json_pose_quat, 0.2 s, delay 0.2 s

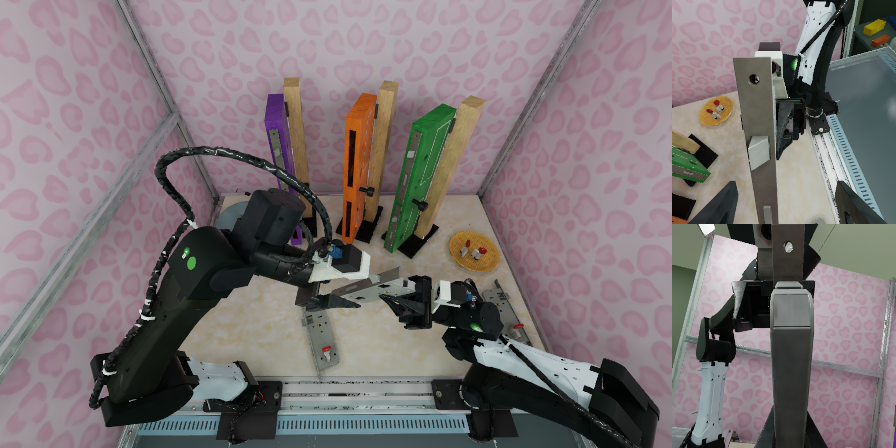R 124 -39 378, 5 86 50, 97 -16 18, 14. L 103 25 448, -6 -86 -50, -97 17 -18, 61. Camera -111 59 883, 63 0 -78, -1 -100 0
{"right": {"position": [0.124, -0.039, 0.378], "rotation": [0.525, -0.324, -0.380, -0.689], "gripper": 0.014}, "left": {"position": [0.103, 0.025, 0.448], "rotation": [0.328, 0.524, -0.690, 0.377], "gripper": 0.061}}

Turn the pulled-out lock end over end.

{"right": {"position": [0.126, -0.038, 0.375], "rotation": [0.523, -0.330, -0.379, -0.688], "gripper": 0.000}, "left": {"position": [0.123, -0.001, 0.438], "rotation": [0.331, 0.520, -0.686, 0.386], "gripper": 0.062}}
